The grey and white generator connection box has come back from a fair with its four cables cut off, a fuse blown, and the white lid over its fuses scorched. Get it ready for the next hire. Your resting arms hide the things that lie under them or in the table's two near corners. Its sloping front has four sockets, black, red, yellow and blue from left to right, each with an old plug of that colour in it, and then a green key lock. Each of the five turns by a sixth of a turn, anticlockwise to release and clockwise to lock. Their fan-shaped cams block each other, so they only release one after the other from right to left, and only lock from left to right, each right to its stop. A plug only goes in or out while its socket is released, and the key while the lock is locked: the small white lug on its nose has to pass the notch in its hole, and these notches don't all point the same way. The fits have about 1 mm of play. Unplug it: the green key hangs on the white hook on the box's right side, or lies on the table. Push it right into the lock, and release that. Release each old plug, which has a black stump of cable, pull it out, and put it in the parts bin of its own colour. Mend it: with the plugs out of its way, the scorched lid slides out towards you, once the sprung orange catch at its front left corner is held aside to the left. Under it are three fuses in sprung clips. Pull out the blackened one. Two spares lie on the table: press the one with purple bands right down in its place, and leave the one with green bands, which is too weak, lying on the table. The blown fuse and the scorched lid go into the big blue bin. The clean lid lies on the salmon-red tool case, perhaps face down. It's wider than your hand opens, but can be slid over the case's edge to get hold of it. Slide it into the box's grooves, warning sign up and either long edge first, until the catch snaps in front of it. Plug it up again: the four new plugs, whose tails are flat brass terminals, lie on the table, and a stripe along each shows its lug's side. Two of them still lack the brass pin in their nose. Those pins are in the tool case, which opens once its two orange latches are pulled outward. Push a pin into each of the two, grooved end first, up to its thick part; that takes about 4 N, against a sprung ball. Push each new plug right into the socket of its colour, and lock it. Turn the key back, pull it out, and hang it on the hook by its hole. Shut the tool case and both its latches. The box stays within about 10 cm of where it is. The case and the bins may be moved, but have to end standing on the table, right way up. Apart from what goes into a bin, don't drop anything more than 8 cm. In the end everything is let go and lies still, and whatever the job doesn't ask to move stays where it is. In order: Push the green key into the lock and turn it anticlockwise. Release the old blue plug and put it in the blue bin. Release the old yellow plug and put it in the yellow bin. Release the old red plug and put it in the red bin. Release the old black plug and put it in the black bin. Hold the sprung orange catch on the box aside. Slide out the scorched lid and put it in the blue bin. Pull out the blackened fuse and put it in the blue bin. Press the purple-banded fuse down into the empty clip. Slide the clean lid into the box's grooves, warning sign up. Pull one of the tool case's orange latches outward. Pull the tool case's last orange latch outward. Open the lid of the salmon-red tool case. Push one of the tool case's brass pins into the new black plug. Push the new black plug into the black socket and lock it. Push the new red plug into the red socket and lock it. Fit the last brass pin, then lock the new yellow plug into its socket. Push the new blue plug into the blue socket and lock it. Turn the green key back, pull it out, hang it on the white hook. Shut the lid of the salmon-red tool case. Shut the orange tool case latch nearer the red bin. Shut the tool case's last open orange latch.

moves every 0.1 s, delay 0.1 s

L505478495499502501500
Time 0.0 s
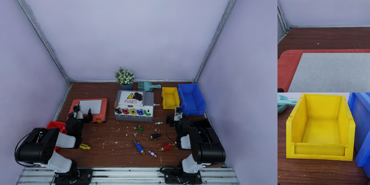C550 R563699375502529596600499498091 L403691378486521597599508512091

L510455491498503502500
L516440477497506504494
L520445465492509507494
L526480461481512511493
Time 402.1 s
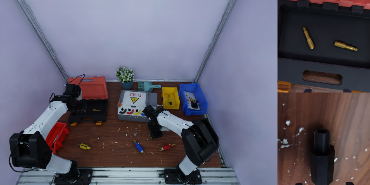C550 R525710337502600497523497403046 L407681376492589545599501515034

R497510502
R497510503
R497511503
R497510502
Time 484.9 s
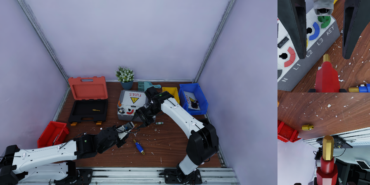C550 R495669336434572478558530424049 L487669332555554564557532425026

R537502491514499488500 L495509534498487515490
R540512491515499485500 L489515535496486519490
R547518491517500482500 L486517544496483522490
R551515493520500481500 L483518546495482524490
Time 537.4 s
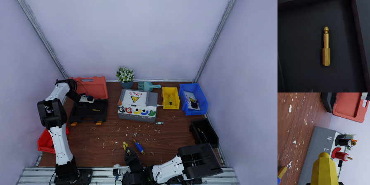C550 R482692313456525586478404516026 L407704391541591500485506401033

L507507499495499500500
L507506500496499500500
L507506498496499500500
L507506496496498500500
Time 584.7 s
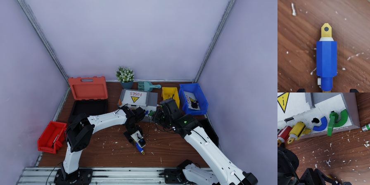C550 R523664346470577556581551472041 L497707324524591467419500442047

L503513496
L503513495
L502514494
L502514494
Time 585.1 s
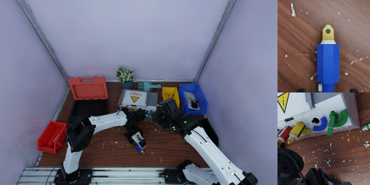C550 R523664346470577556581551472041 L498709324525591468419501441047

L502514494
L502514495
L502514495
L501514495
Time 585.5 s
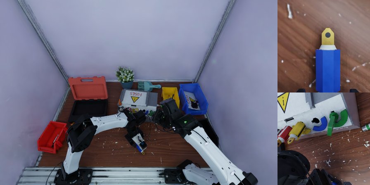C550 R523664346470577556581551472041 L499712323524591468419501442047

L502515494
L501514494
L501512495
L500508497
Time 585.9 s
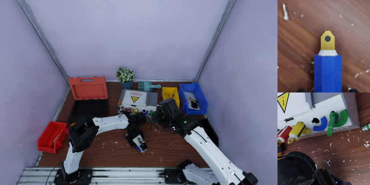C550 R523664346470577556581551472041 L499715322524591467419501442047

L500506497500500500493
L499506497500500500493
L499506497
L499506497
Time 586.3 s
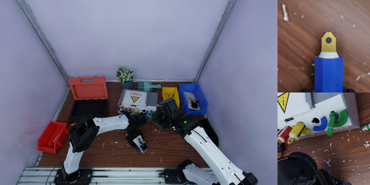C550 R523664346470577556581551472041 L499715321525591468419501441041

L499504498
L500502499
L500501500500500500473
L499501500500500500473
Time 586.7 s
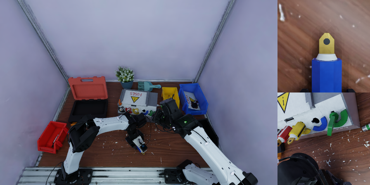C550 R523664346470577556581551472041 L499716321525591468419501441035

L499501499499500500486
L499501499499500500489
L499501499499500500489
L499501499499500500489
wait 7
R501488503500497504513 L493480507
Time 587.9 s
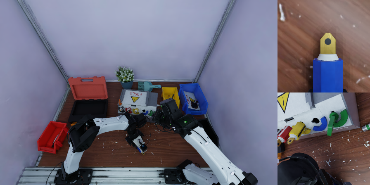C550 R523664346470577556581551472041 L499716321525591468419501441026

R502476506500493507513 L486459515
R502465506501490510520 L491447522502497493490
R498461503502485511514 L499438529505494484490
R494476496501485508508 L508440525507493477490
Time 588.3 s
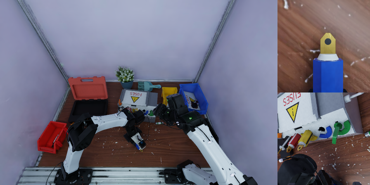C550 R527656350465574558577558473063 L496712325525591467421500439026

R491490492500487505500 L515444520507493473490
R490500490498490502500 L520452518507493471490
R492501492498492501500 L523455521508492470490
R493501494499494500500 L525453524509491468490
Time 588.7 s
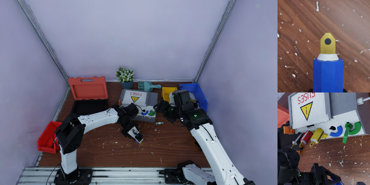C550 R527651350457571556575562478068 L497702330543586473428516433026

R494500496500495500500 L527449527510490467490
R495500497500496500500 L528445528511490466490
R497500498 L529443529511490465490
R498500499 L528441529512490465490
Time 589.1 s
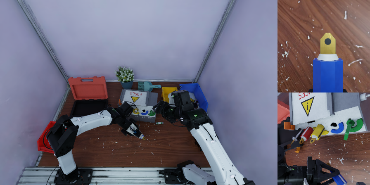C550 R526652349455571554576562481068 L500697335564575482441533427026

L527439530512490465490
L526436530513490465490
L526433531514490464490
L525431530515490464490
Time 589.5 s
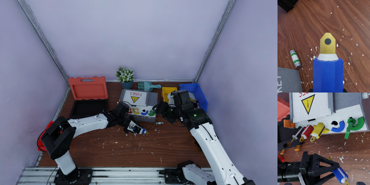C550 R525652349454571553576562482068 L505692341580559493459547422026

L524429531515490463490
L519434525514493470490
L518434524514493470490
L517437523514492470490
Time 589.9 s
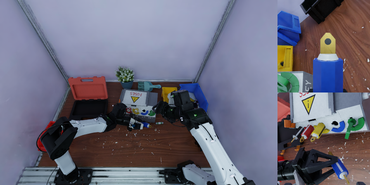C550 R525652349454571553576562482068 L510684346592539505479559422026

L516442524513491470490
L514447523512491472490
L511447523512490474490
L507450518511492479490
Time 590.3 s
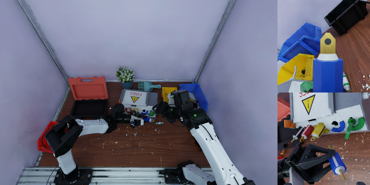C550 R525652349454571553576562482068 L514678352597520512496564423026

L506452515511493481490
L505456513510493482490
L506459513510493483490
L505461512509493484490
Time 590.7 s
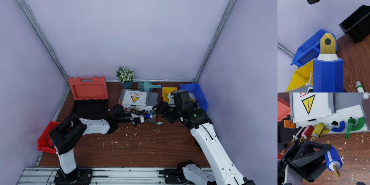C550 R525652349454571553576562482068 L516673355598509517507566426026

L504459512510493484490
L504457512510493483490
L503459511509494485490
L502461509509495487490
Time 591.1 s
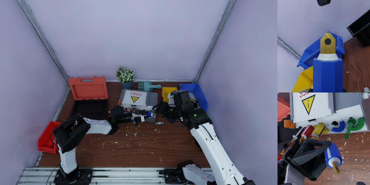C550 R525652349454571553576562482068 L517672356598502521514567427026

L501461508509496488490
L501462507509496489490
L502464506508497490490
L502466506508497491490
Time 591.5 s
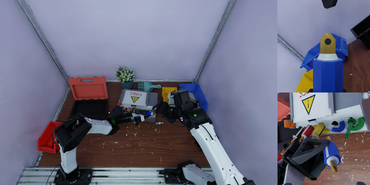C550 R525652349454571553576562482068 L517671357597499522517567428026

L502469505507497492490
L500475504506498494490
L499484502503499496490
L499490500
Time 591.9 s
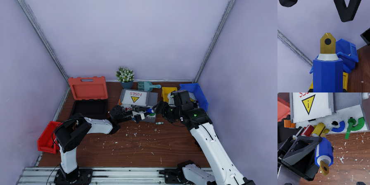C550 R525652349454571553576562482068 L518665358597492524523569432026

L499493500
L499495500
L499496500
L499496499
L499497499
L499497499
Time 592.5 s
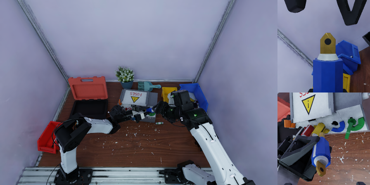C550 R525652349454571553576562482068 L518663359596490524524569432026

hold
hold
hold
L500502500
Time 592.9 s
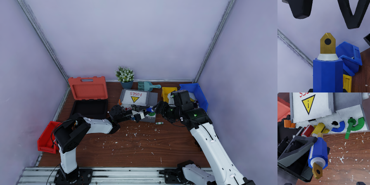C550 R525652349454571553576562482068 L518662358596490524525570433026

L500502500
L500502500
L501502499
L501502499
L500502499
hold
R497501501
R495503503
R494504505
R494506506
R494508507
R494509506501501499500
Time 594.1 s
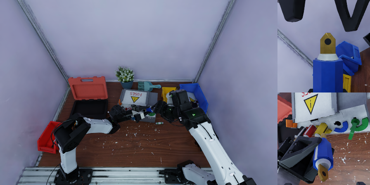C550 R523652350453571553576563483068 L518662358596490524524569432026

R494511507
R496513506
R497515506
R497516506
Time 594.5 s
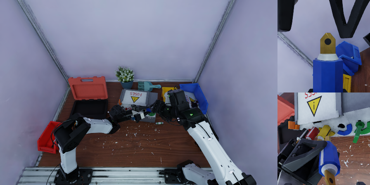C550 R521652351454570555576563484068 L518662358596490524524569432026

R496516506
R496515505
R496515505
R496516505
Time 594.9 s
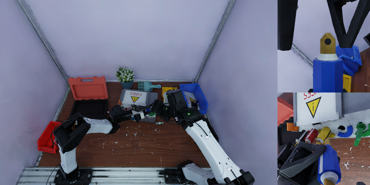C550 R520654353454570555576563484068 L518662358596490524524570432026

R496517506
R497516505
R497516505
R497515505
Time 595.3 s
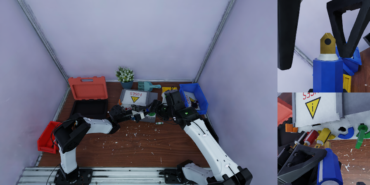C550 R519656354454570555576563484068 L518662358596490524524569432026

R496516506
R496516505
R498513503
R500509501
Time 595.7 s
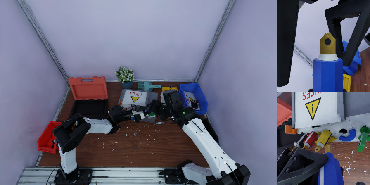C550 R517657356454570555576563484068 L518663358596490524524569432026

R501508500498500499472
R501508500498500499472
R501508500498500499485
R501508500
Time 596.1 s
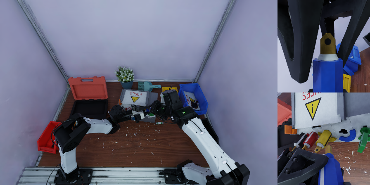C550 R517658356454570555576563484040 L518663358596490524524569432026

R501508500
R501507500
R501507500499500499474
R500506499499500499474
R499503499500499500485
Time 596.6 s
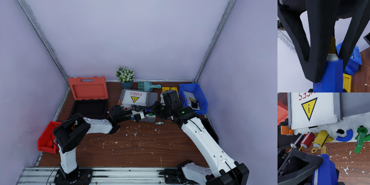C550 R518659356455571554576562482027 L517663359596490525524569432026

R499501500500499500489
R499501500500499500489
R499500499500499500489
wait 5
L501500500
L500501500
L500501500500500500524
L500501500500500500524
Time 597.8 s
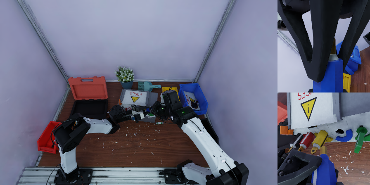C550 R518660356455571554576562482026 L517663359596490525524569432029

L500501500500500500517
R501498501
R501497501 L500502500
R501497501 L500502500
R501497501 L500502500
R501498501 L500502500
R501497501 L486504497499500501500
R501498501 L471505494498499501500
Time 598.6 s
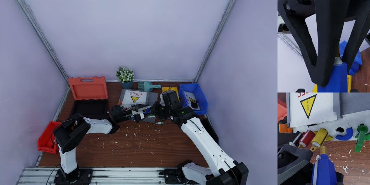C550 R517660356454571553577562483026 L517663358596490525525569432048

R501498501 L465505491
R499501502503498494490 L471496495493497504500
R496505502505495487490 L481490498488495506500
R494508502507493481490 L488491496482493510500
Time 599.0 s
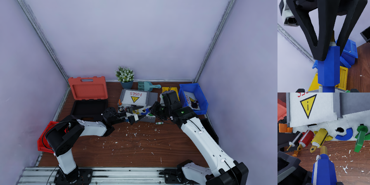C550 R517661356455572553578560484026 L509662356596493527524568431048

R495509504508492478490 L489500497477491514500
R498508506509492477490 L486513498473489517500
R500507507510492476490 L485518496472488519500
R500507506510492475490 L479518491472487520500
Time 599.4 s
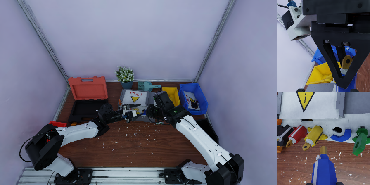C550 R513664356464577553590544496026 L505655353594504533524560424048

R500507506510492475490 L474517487474486521500
R500507506510492475490 L467518482475486521500
R501507507510493476490 L462520478476486522500
R503504506508495481490 L469523484481489518500
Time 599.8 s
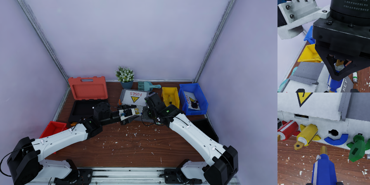C550 R511667356476580556597523509026 L498654348588525540525548416048

R504503507507496483490 L468523483483490518500
R503502507507496483490 L465523480483490518500
R501502506507496484490 L465518478485491517500
R500503505507495483490 L462511475487491516500
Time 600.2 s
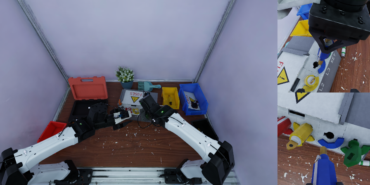C550 R510669357485579559598506517026 L488657342579544543526540412048

R501503505507496483490 L460511474488491516500
R501503506507495483490 L457515473487491517500
R502501506505497487490 L467515480489493514500
R503500506506497487490 L466515480490493514500
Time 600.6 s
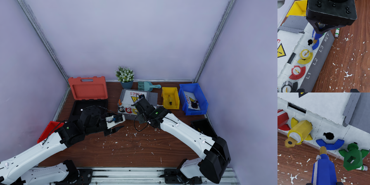C550 R509672357492579561597491524026 L478657335570556544527536411048

R501500506507497486490 L464515478490493514500
R500501505507496485490 L459513475491493514500
R500501505506497488490 L467508480493494511500
R502500506506498489490 L470509482493495511500
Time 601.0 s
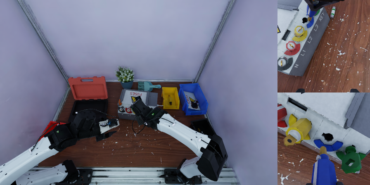C550 R508673357498577564593479529026 L468659329561566544529533410048

R501499506506499490490 L473511484493496511500
R500500506505499490490 L473511485493496511500
R500501506505499490490 L475508486494496509500
R501499506505499492490 L479506488495496508500
